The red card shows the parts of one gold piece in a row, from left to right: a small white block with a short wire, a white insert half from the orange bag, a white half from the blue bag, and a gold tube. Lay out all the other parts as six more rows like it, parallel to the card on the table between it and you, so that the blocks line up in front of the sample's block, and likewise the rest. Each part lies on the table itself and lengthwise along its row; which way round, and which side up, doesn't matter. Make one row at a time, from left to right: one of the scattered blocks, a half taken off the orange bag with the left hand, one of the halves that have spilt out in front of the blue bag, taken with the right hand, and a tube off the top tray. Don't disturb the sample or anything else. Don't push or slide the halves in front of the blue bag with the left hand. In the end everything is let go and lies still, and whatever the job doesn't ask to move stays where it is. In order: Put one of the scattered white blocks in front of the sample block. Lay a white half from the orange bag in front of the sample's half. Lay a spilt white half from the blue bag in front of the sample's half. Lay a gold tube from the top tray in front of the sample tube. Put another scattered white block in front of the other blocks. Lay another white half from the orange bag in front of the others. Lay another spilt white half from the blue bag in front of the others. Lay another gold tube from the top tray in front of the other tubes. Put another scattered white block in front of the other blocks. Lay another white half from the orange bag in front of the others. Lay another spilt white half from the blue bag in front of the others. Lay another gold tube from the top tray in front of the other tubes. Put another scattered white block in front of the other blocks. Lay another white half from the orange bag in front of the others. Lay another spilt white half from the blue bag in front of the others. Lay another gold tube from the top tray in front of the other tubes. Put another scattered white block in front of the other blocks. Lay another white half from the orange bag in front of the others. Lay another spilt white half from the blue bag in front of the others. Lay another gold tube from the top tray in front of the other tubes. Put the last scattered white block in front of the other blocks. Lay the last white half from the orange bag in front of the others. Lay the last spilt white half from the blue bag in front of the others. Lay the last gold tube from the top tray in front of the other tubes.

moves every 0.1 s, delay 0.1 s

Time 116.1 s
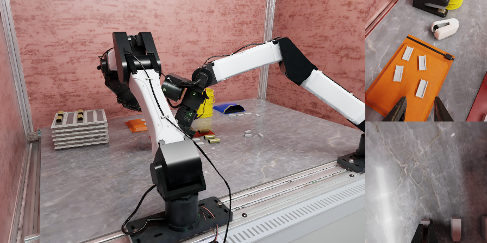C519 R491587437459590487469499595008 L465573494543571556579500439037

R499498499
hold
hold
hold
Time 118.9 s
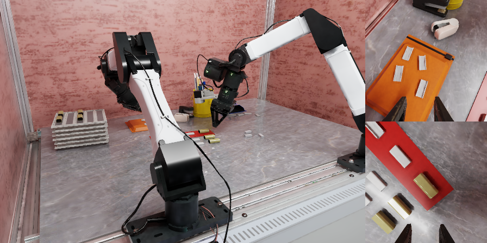C519 R534579478473596510543502590035 L465573494543571556579500439037

R533487533503520500500
R536488531502520499500
R536488531502520499500
R536488530501519499500
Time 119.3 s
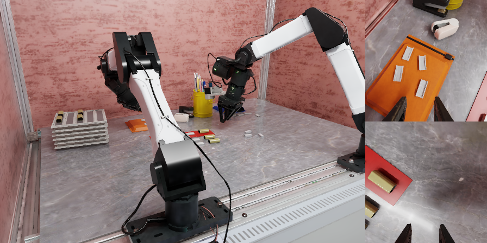C519 R544579490477596516561502579035 L465573494543571556579500439037

R538489529501519498500
R538489529501519498500
R538488528501519498500 L503504503
R537488528500520498500 L506508505
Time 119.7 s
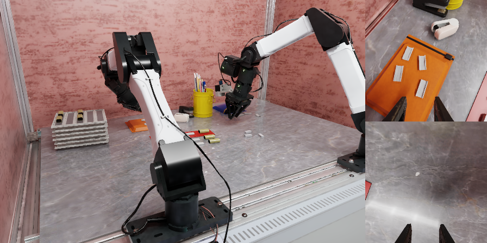C519 R553579499481597517573502569035 L465573494543571556579500439037

R537488529500520498500 L507512507
R535487530501520498500 L509516507
R534488531501519498500 L512521506499499499500
R534491530500519497500 L513526505
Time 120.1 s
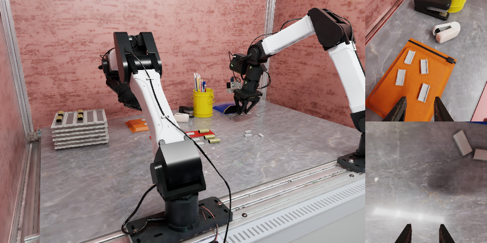C519 R564577509486597519584502553035 L466572496542570557579502439037

R535495529499519497500 L510527503497498499500
R536500529498519496500 L507524505
R536502526497518496500 L504524503
R532501523498517496500 L503525501
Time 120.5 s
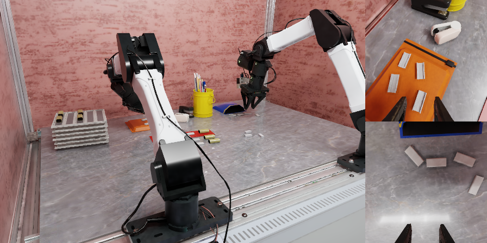C519 R575576520490598520594503535035 L468576497542570558580502440037

R526499517498514496500 L503526499
R522498513498513496500 L502525499497499499500
R519499511498511497500 L501524499497499499500
R518500509499511497500 L501524498497500499500
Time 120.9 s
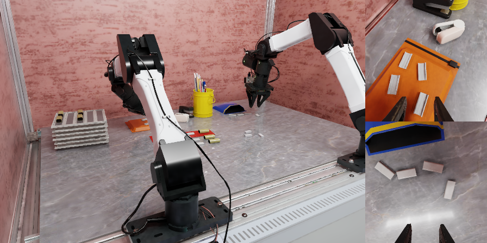C519 R580576526493598519597502525035 L468578498541570559580502440037

R517501507499510497500 L501523497497500499500
R514500505499508497500 L501523497497500499500
R512499506499507497500 L500522497497500499500
R512499506499507497500 L499522497497500499500
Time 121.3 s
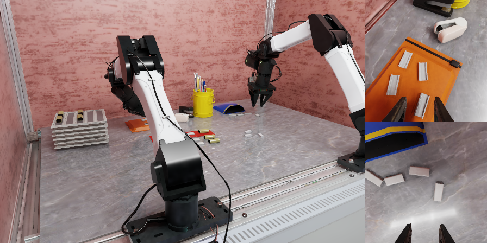C519 R583576528494598518598503518035 L468579498541570559580502440037

R512499506499507497500 L498523497496500499500
R513500505499507497500 L498522498497500499500
R510500503500506496500 L498518498
R508500501500504497500 L499513499
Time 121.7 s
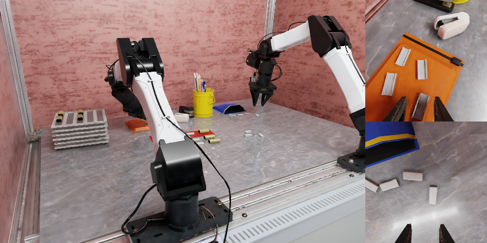C519 R585576530495598517599503513035 L468582498542570557580501440037

R506499500500503497500 L499510499
R506499500500503497500 L499510499
R506499500500503497500 L499510499
R506500500500503497500 L499510499
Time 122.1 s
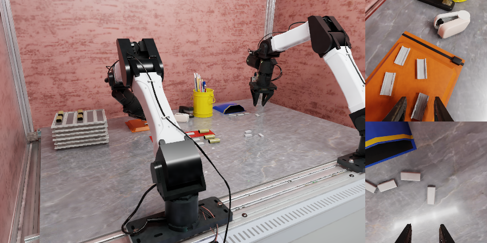C519 R586576530496598517599502512035 L468583498542570557580500440037

R505500500500502497500 L499508499
R504500500 L499504500
R502500501
hold
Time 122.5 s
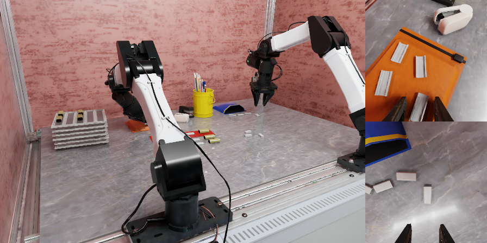C519 R587576530498599517600500510035 L468585498542571556580500440037

hold
hold
hold
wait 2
L500501500500500500471
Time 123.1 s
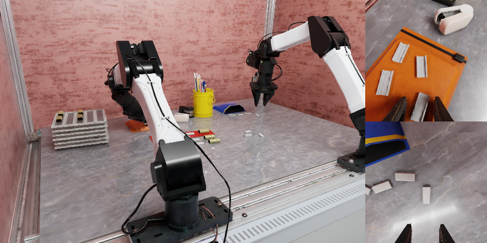C519 R587576530499599517600499510035 L468585498542571557580500440037

L500502500500500500471
L500502500500500500485
L500503499
R499505504 L500502499
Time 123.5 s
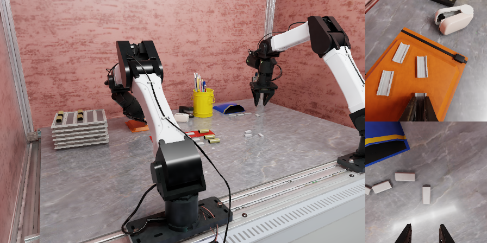C519 R587576530499599517600499510035 L468585498542571557580500440013

R499510508 L500502499
R499515510 L500494498499500499504
R499517511 L501486498
R498516511502499501500 L501478498
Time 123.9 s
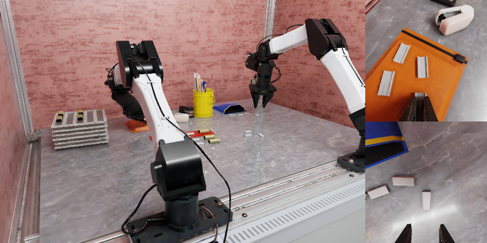C519 R587579532500599516600499509035 L468585498542571557580500440013

R497512511503498502500 L501474498
R497509510503498502500 L502474497
R498507506 L502478497
R499510503 L502478496
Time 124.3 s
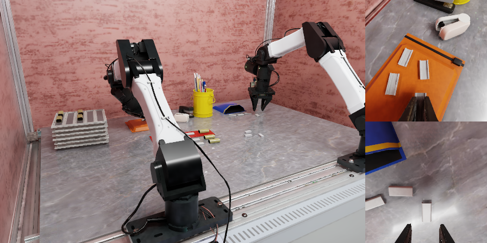C519 R587583534499599517600499509035 L467581498542571557580500440013

R499510502 L502477497
R499511501 L502477497
R500512499 L502476498
R501514499 L501476498
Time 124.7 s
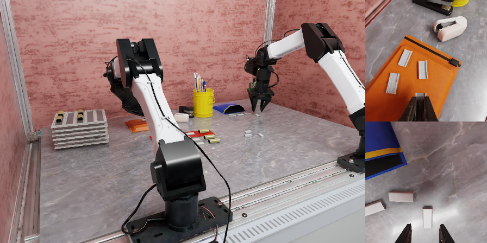C519 R586584536498598518600500509035 L468579498543571556580499440013

R501515498 L501476499
R501515499 L501478499
R501512498 L501480498
R501509498 L502482498
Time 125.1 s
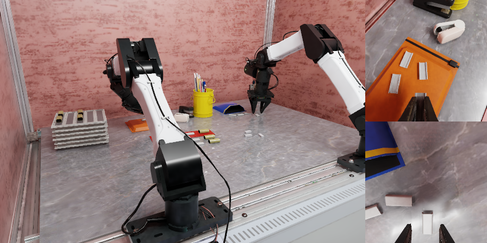C519 R586586536499598518600500509035 L467577498543571556580499440013

R501507497 L502483498
R502507497 L501483498
R502507497 L501483498
R501505498 L501483499
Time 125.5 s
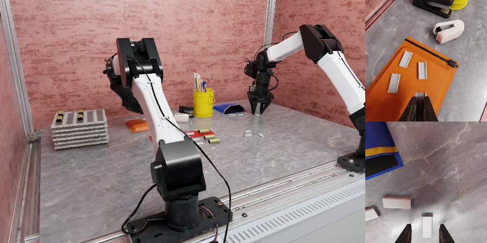C519 R586587536499598518600499510035 L468577498543572555580498440013

L501483500
L500484501
L500488501
L500495501
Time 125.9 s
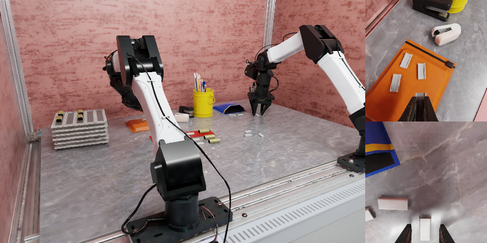C519 R587588536499598518599499510035 L468573497543571556580499440013

hold
L501503500
L501503500
L501503500
L501503500
L501503500
L501503500
L500503500
L501503500
L500503500
R500500499500500500473 L505492493500502500500
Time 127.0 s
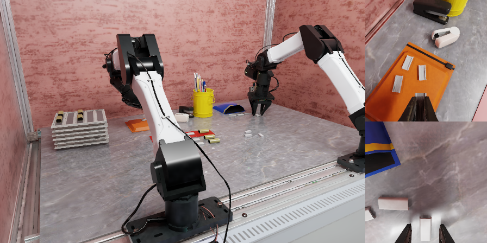C519 R587588536498598518599500511035 L468572498543571557580500440013

R500501499500500500473 L510481487499505500500
R500501500500500500486 L517483476499508500500
R500501500 L523486469500510501500
L527499464500511501500
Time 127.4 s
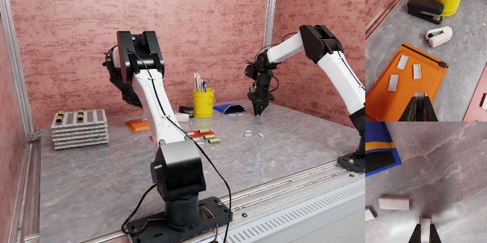C519 R586588535498598517599500511013 L471569492546571553577498436013

R500499500 L527510466501511501500
R500491500500500499504 L525516469502511501500
R501484500 L525517471503512501500
R500474500 L526511472504512502500
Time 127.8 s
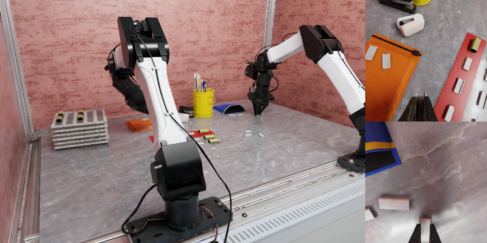C519 R587588535498599517599500511013 L477573481551572547572495430013

R500464502 L527506473505513502500
R499462503 L528501471505513502500
R500464502 L528499470505513501500
R501470500 L528500468503513501500
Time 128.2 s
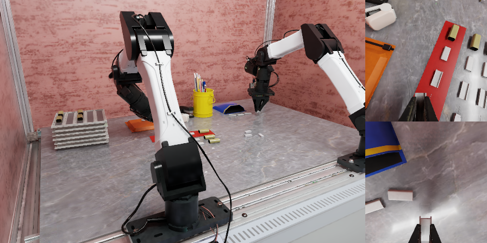C519 R586583535498599516599500511013 L484577471555572543564497423013

R501472501 L529501466503512500500
R500476502 L530503465502512500500
R500478503503500501500 L531504463501512500500
R500480504504500501500 L530504464501513500500
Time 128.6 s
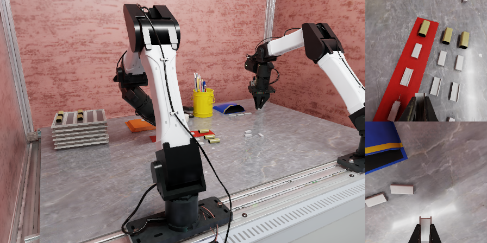C519 R587580534499599514599499511013 L492578460559571538555498417013

R499480504504500501500 L530504463501513500500
R499480505504500501500 L529506462501512500500
R499480505504500501500 L528507463501512500500
R499481505504500501500 L521505474501509499500
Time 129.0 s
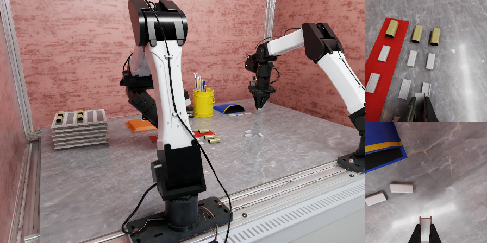C519 R587580534499599514599499511013 L500579449563571532546499411013

R500485504504500501500 L518508479501508499500
R500490502 L516510481500508499500
R501497501 L517511479499508499500
R501502500 L514511484500507499500
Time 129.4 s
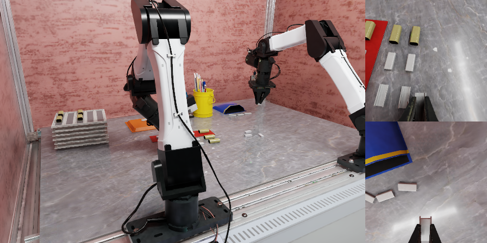C519 R586575535498598518599500511013 L504582443565571528539500408013

R501504500 L510512488500505499500
R500504500 L508512492500504499500
R500504500 L507510493499504499500
R500504500 L506510495498503499500
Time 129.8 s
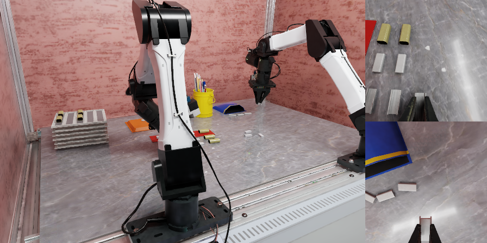C519 R586574535498598518599500511013 L506584442565571527535503406013

R500504500 L504512495496502498500
R500504500 L503514497496502498500
R500504500 L502515498496501498500
R500504500 L501512499496501498500
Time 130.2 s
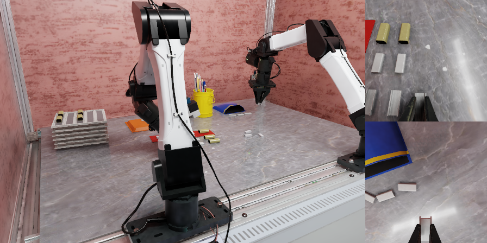C519 R586574535498598518599500511013 L506585442565571526534503406013

R500504500 L501509499497501499500
R500504499 L502507498497501499500
R500504499 L504507496496501498500
R500504498 L504508496496501498500
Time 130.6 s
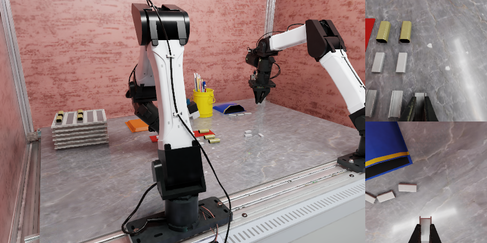C519 R586574536498598518599500511013 L505586442565571526534504406013

R501504498 L504508496496501498500
R500503499 L503506495496501498500
L502503496
L502500497
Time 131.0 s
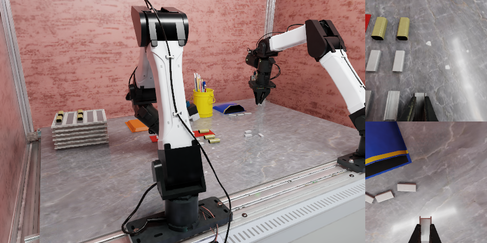C519 R587575535498598518599500511013 L506588442566571524533501406013

L502500498
L501501498
hold
hold
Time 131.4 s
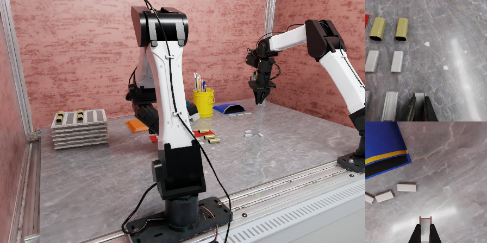C519 R587575535498598518599500511013 L506588441567571523533500406013

hold
hold
hold
hold
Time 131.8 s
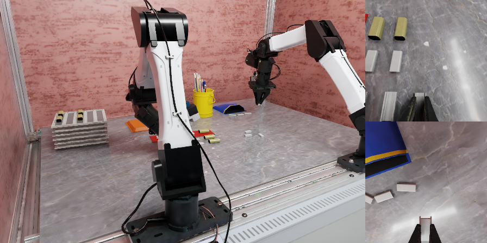C519 R587576535498598518599500511013 L506588441567571523533499406013

hold
hold
hold
hold
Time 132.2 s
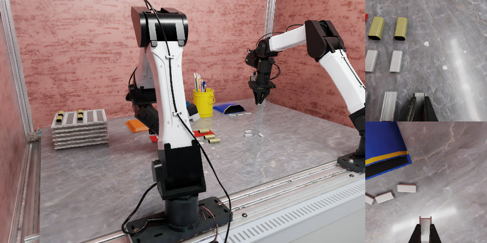C519 R586575535498598518599500511013 L506588441567571523533499406013

hold
R495492493500496500500 L500499500500500500521
R489484486500491500500 L500498500500500501521
R483484477500486500500 L500487500500500501514
R476484470501482500500 L500475500
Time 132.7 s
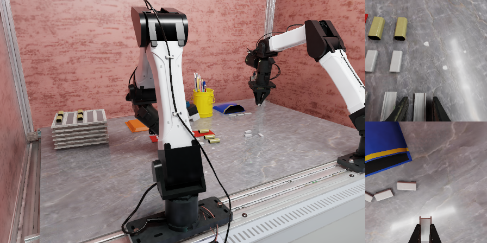C519 R586575534499599516599499514013 L506588441567571523533499406032

R472487464501480501500 L492466502500495502500
R471490465502479502500 L484460504501490503500
R472494468503480504500 L473463505500484504500
R472496469504480504500 L464469506499480505500
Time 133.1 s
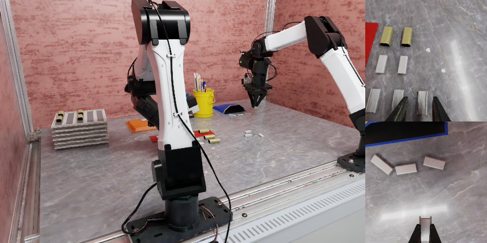C519 R579576523499599513595497532013 L505580442566570526537499407032

R471495470504480505500 L459477507497478506500
R469493471504480505500 L458480507497477507500
R468490471504480505500 L456480508497477507500
R469489469504480505500 L454480509497477507500
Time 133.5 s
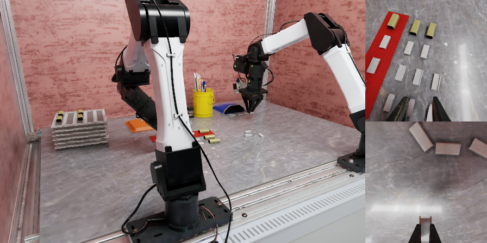C519 R571578513496599512586497550013 L494574444558573536555498416032

R470488468503480505500 L453479511498477508500
R471488467502480505500 L453480510497477508500
R472488467502480505500 L454480509497477507500
R473489466502480505500 L453479509497476507500
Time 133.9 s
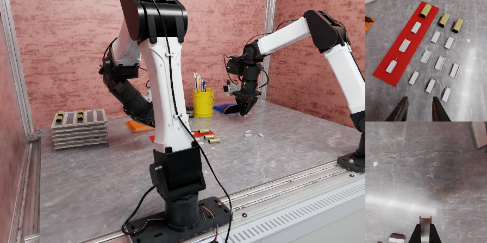C519 R561578502492599512573498568013 L479570447546577545573497432032

R473489465502480505500 L452479509497476507500
R472488465502480505500 L453480508496476507500
R472488465501480505500 L452481508496476506500
R473489465501480504500 L452483507496475506500
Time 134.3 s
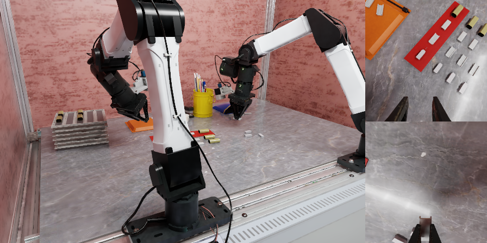C519 R554578493490599510560498580013 L468565449534579550584498446032

R474489465501480504500 L451486506495475505500
R474489465500480504500 L452490506494475504500
R473489464500480504500 L451491506493475503500
R473489464500480504500 L451490505493475503500
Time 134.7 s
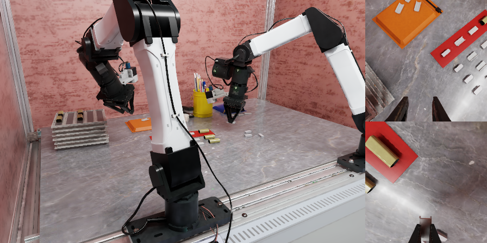C519 R545578481488599508541498591013 L454560452520582553595498468032

R472489463500480504500 L450489505493474503500
R472491463499480504500 L450489505493474503500
R474494462499480503500 L449490504493474503500
R475497461498480502500 L449490504493474503500
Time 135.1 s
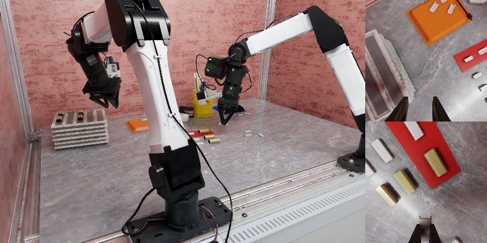C519 R538576472484598507524497597013 L443557455509585552599498486032

R475501460498480500500 L448492503493474502500
R476502459497480500500 L447493503493474502500
R477503460498480500500 L447498502493474501505
R478504460497480500500 L448503501493473501505
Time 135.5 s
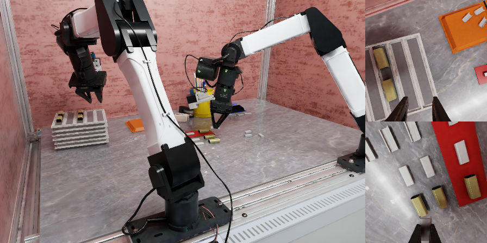C519 R529576460482598504505497600013 L428553459498587549600498508033

R478507462498481500500 L455513498493475501500
R479510464498481500500 L463520497493477501500
R488509473497486499500 L474517495494482501500
R491512479497487499500 L481514497496486502500
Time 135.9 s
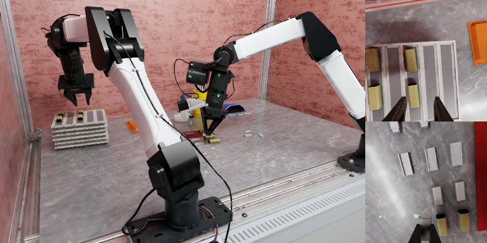C519 R521578450482598501486497599013 L418558461491590542596497527037

R493513483497488500500 L485510497498488504500
R493513485498489500500 L486507499499490505500
R493513486498489501500 L488509499500492505500
R493512489498491502500 L487505501501494506500
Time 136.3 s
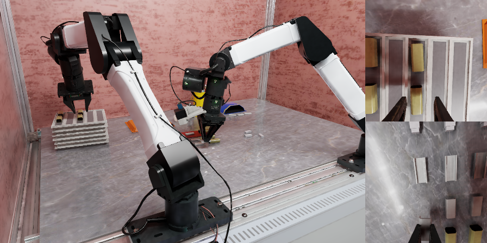C519 R520583446485599499476498597013 L416563459490592538594496535037

R494510493498492503500 L487503501501495506500
R495509496498495503500 L489497501502496507500
R498510498497496501500 L492497500502496507500
R500512500497497500500 L495497497501497507500
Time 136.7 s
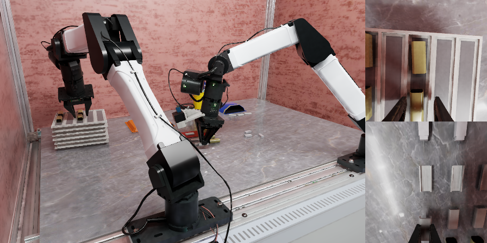C519 R518584446483598498471497596013 L416566459490592538593496537037

R502513501497498500500 L497496496501496506500
R501510501497499500500 L496497495500496505500
R501507501497499501500 L496497495499496505500
R502506499497499500500 L496497495499496504500
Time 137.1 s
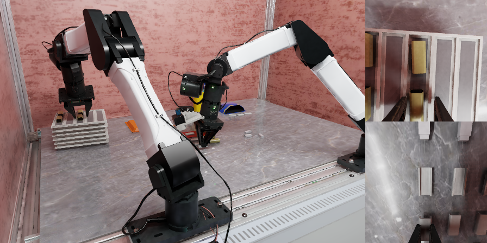C519 R518586446483599498469497595013 L416567459488591540593497537037

R502506498497499500500 L496497495499496504500
R502506497497499500500 L496497495498496504500
R502506497497499500500 L496497495498497504500
R502506497 L497497495498497503500
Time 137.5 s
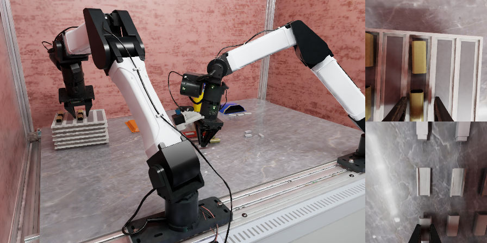C519 R518586446482598497469497595013 L416567459486591540593497537037

R502504498 L497496496499498503500
R501502499 L497496496
L498496498
L498496500
